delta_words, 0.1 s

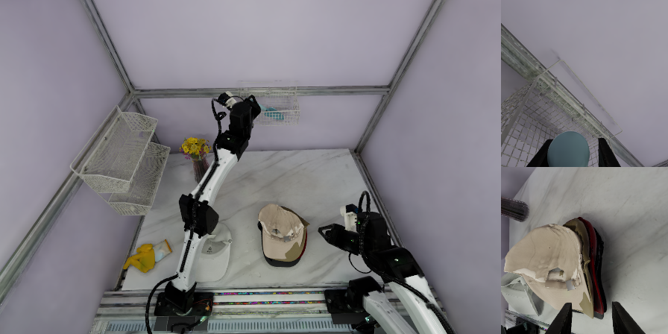R 258 714 286, -48 68 56, 78 62 -8, 35. L -10 459 714, 13 -4 99, 56 -82 -11, 38. Camera 883, -1 77 64, 100 1 0

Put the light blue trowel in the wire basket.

R left 5 down 1 away 7 tipaway 2 ccw 1 tipleft 1 close 1 L left 25 near 13 tipnear 3 tipleft 1 open 1
